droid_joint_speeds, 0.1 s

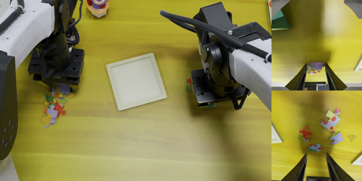R joints 19 94 56 -54 1 8, 249 -145 34, -1 -1 -100, 19 -98 1, 46. L joints -11 112 72 -63 2 -5, 286 168 14, -21 1 -98, -10 -99 1, 45. Camera 1 0 853, 31 1 -95, 0 -100 -2

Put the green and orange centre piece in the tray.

[0.00, 0.00, 0.00, 0.00, 0.00, 0.00, 0.50, 0.00, -0.01, -0.02, 0.03, -0.01, -0.01, 0.75]
